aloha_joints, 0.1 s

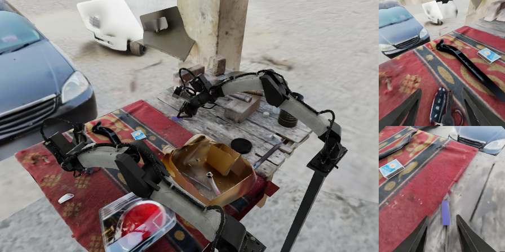R joints 19 154 131 -20 -13 -11, 631 -56 42, 60 45 -67, 58 -81 -2, 49. L joints 20 157 137 -23 47 38, 655 416 80, 72 -51 -47, -60 -79 -6, 72. Camera -166 640 758, 58 -55 -60, -69 -73 0
[0.344, 2.736, 2.392, -0.409, 0.814, 0.663, 0.76, 0.324, 2.689, 2.279, -0.346, -0.231, -0.187, 0.52]

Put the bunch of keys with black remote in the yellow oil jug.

[0.343, 2.775, 2.394, -0.430, 0.814, 0.662, 0.77, 0.323, 2.711, 2.301, -0.291, -0.212, -0.183, 0.51]
